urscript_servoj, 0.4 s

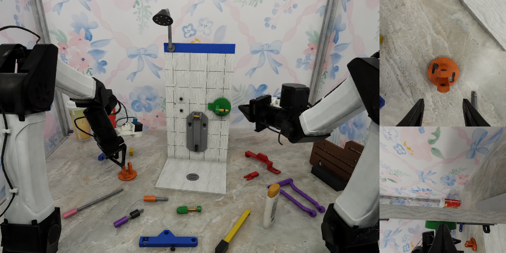R joints 7 84 37 43 -27 81, 416 -175 232, 83 55 -5, 3 -14 -99, 0. L joints -6 102 74 -51 12 48, 358 234 75, 15 -22 -96, -82 -57 1, 49. Camera -317 18 484, 92 -2 -40, -2 -100 1
servoj([0.1156, 1.4601, 0.6535, 0.7563, -0.4635, 1.4116]) # right
rq_move(255) # right
servoj([-0.1046, 1.7855, 1.2848, -0.8886, 0.2047, 0.8296]) # left
rq_move(119) # left

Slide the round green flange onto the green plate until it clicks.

servoj([0.0778, 1.6285, 0.7266, 0.9160, -0.7715, 1.5792]) # right
rq_move(254) # right
